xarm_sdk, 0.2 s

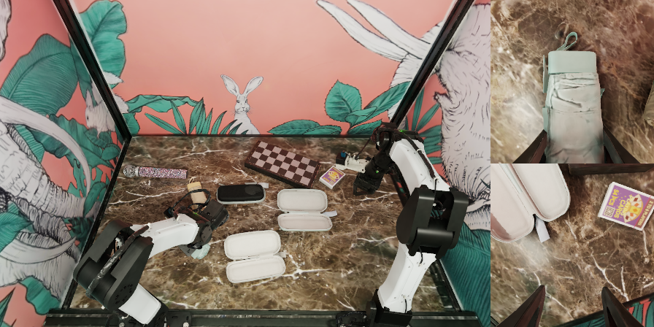R 390 -323 137, 8 14 -99, 86 -50 0, 60. L 251 244 27, 32 38 -87, 78 -63 1, 50. Camera -133 55 895, 63 0 -78, 1 -100 0
right.set_servo_cartesian([389.6, -322.9, 137.3, 179.7, -9.2, 59.8])
right.set_gripper_position(550)
left.set_servo_cartesian([251.0, 244.4, 27.0, 179.2, -30.0, 51.5])
left.set_gripper_position(454)

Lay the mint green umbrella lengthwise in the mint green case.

right.set_servo_cartesian([389.6, -323.1, 137.4, 179.7, -9.1, 59.8])
right.set_gripper_position(545)
left.set_servo_cartesian([248.4, 245.2, 72.3, 179.6, -29.9, 51.3])
left.set_gripper_position(289)
